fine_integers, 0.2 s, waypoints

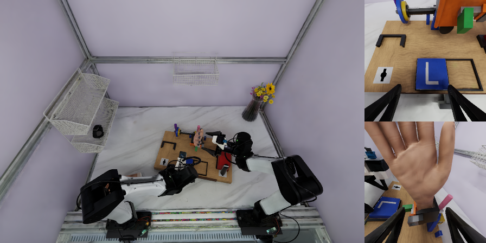R 326 -70 178, 38 92 -10, 87 -32 37, 74. L 227 56 74, 71 -16 -68, -21 -98 0, 88. Camera -119 71 883, 63 -2 -77, -2 -100 1
32648,-7049,17797,-14356,-14094,-16727,7395,22686,5634,7357,27880,-2990,12133,8810

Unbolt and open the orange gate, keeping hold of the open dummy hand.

32718,-7105,17792,-14322,-14115,-16757,7346,23208,4396,9187,27003,-2435,12560,8768
